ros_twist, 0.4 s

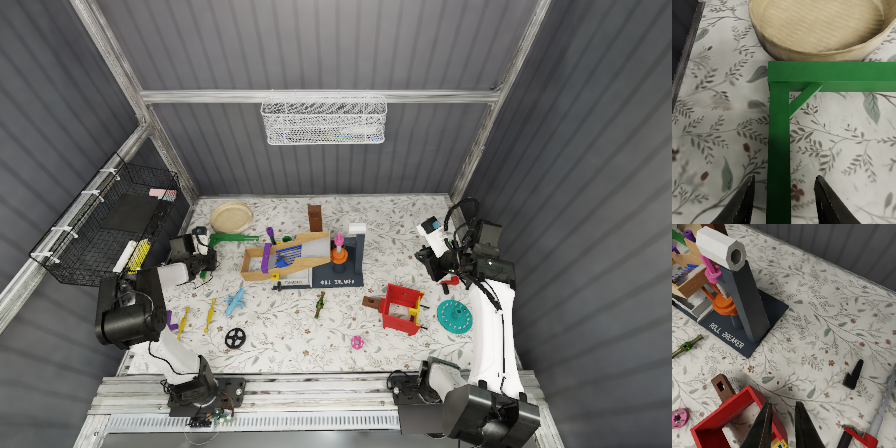R 285 -288 254, 62 44 -65, 57 -82 0, 16. L 421 409 44, 68 12 -73, 3 -99 -13, 41. Camera -119 -55 894, 63 0 -78, -1 -100 -1

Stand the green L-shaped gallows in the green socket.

right_twist: {linear: {x: 0.000, y: 0.000, z: 0.000}, angular: {x: 0.00, y: 0.00, z: 0.00}}
right_gripper: {position: 0.015}
left_twist: {linear: {x: 0.025, y: 0.007, z: -0.022}, angular: {x: 0.01, y: -0.02, z: -0.01}}
left_gripper: {position: 0.041}
